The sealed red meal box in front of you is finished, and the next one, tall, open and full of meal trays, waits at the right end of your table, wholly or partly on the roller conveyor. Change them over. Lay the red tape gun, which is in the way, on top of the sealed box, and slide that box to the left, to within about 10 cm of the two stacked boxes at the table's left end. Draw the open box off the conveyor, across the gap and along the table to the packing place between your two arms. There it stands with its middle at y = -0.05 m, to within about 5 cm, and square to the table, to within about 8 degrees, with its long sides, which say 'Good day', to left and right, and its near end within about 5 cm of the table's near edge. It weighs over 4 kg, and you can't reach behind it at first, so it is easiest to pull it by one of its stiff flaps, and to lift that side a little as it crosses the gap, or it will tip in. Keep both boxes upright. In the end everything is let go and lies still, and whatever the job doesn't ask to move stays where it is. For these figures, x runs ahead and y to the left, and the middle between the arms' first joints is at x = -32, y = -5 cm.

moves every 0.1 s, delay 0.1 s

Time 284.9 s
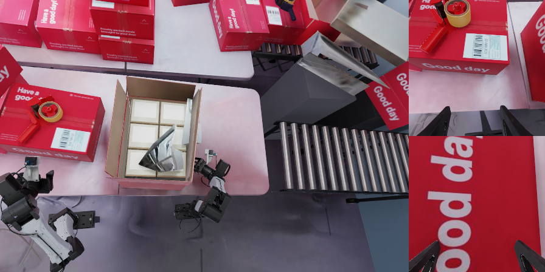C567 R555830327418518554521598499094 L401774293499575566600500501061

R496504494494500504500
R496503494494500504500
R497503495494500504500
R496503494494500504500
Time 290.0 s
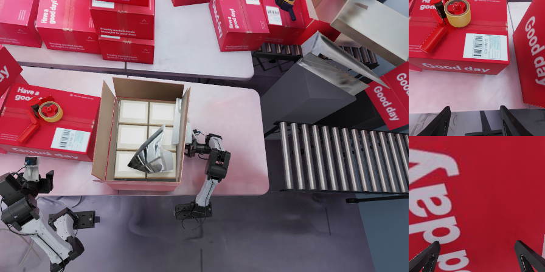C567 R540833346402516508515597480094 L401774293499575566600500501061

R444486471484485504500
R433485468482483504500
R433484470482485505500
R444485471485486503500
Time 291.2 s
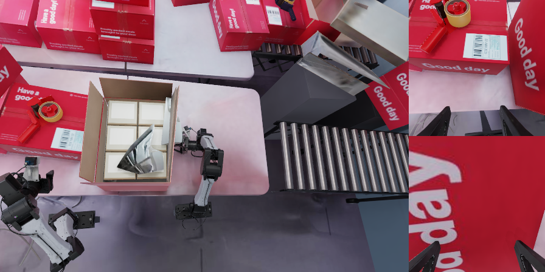C567 R530834348401515502515599493094 L401774293499575566600500501061

R501502490490500501500
R501502490488500501500
R501502490489500501500
R501502490488500501500
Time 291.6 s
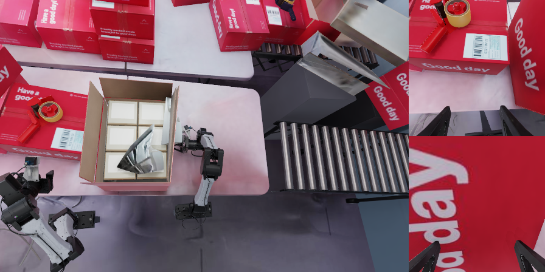C567 R530834348401515501515599495094 L401774293499575566600500501061

R501502491488500501500
R501502492488501501500
R501502492489501501500
R501502492489501501500
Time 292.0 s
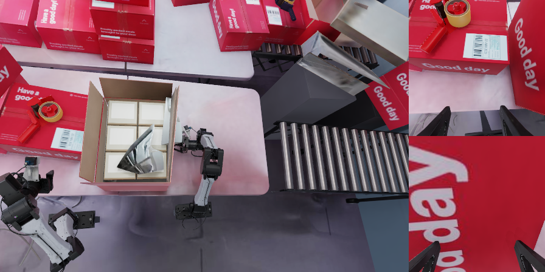C567 R530834348401515501515599495094 L401774293499575566600500501061

R501502491488501501500
R501502491488501501500
R501501491488500501500
R507500490488500501500
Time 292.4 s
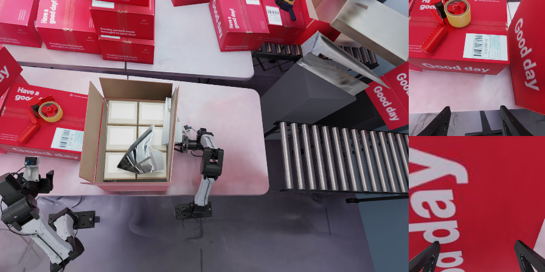C567 R530834348401515501515599496094 L401774293499575566600500501061

R512499489488500501500
R520498488488501501500
R524496485487501501500
R529488481489504500500
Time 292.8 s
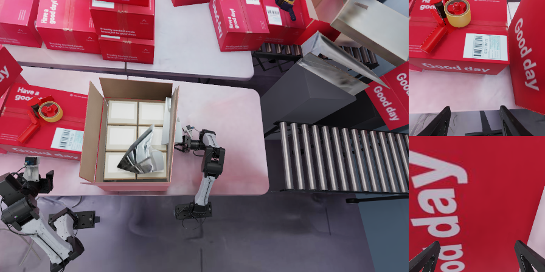C567 R534834349401515502515599496094 L401774293499575566600500501061

R533481479490508499500
R525481479490507499500
R523473479492510498500
R522469480494513497500
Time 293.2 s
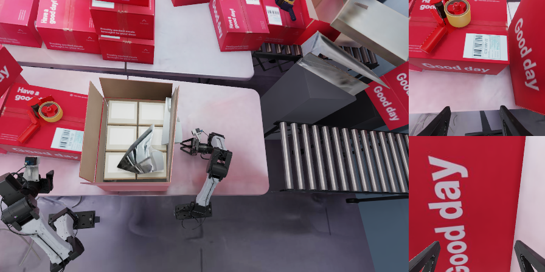C567 R545832347402517511517598494094 L401774293499575566600500501061

R526467478495517496500
R531467482496520496500
R533469484496521496500
R532473484495522497500
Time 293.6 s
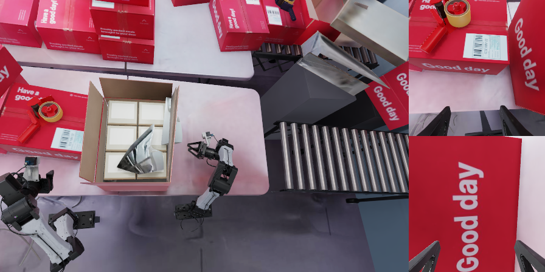C567 R555821342407522530522597497094 L401774293499575566600500501061

R520484487493515500500
R508494491491508502500
R499502494490503504500
R495505493489501505500
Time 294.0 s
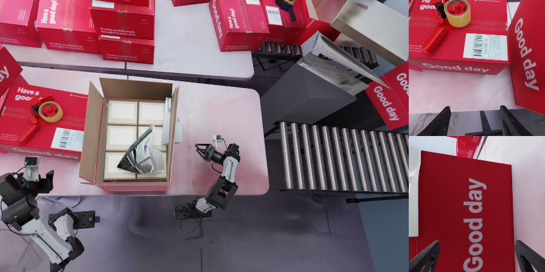C567 R563814341414525545527596498094 L401774293499575566600500501061

R495505492490501505500
R494504491490500505500
R494504491490500505500
R494504490490500505500
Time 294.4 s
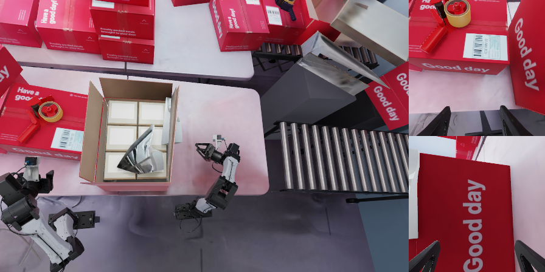C567 R563814341415526546527596496094 L401774293499575566600500501061

R494504490490500505500
R494504490490500505500
R494504490490500505500
R494504490491500505500
R494503491491500505500
R495503493493500504500
R496502494494500504500
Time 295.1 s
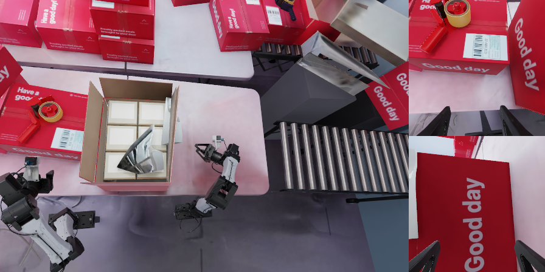C567 R563815340414526545526596493094 L401774293499575566600500501061

R496502494494500503500
R496502495494500503500
R496502495495500503500
R496502495495500503500
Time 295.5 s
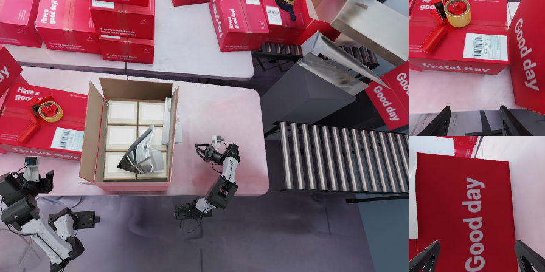C567 R563815340414526545526596492094 L401774293499575566600500501061

R496502495495500503500
R496502495495500503500
R496502495495500503500
R496502495496500503500
R496502495496500503500
R497501496496500502500
R497500497497500502500
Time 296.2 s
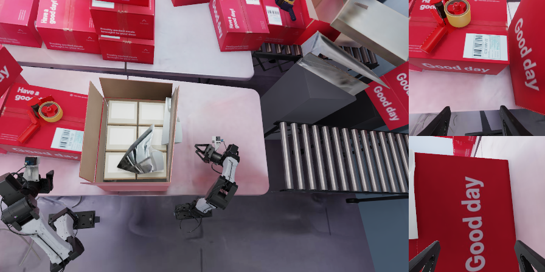C567 R562815339414526544525596491094 L401774293499575566600500501061

R497499497497500502500
R497499497497500502500
R498499497
R498499497
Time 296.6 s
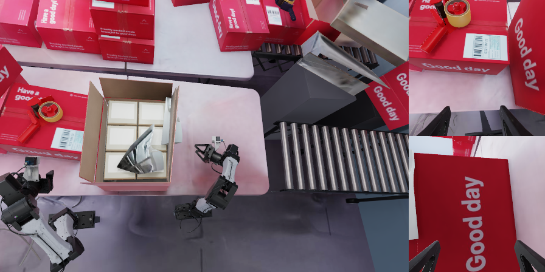C567 R562815339414526544524596490094 L401774293499575566600500501061

R498499497
R498500497
R498499497
R498499497
R498499497
R498499497
R498499497
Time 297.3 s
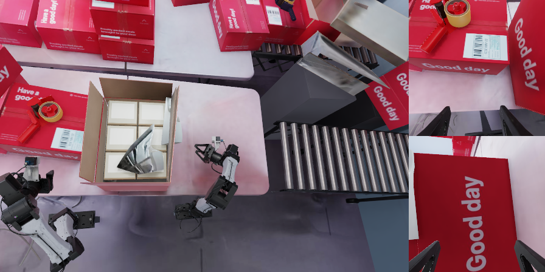C567 R562815339414526544524597489094 L401774293499575566600500501061

done
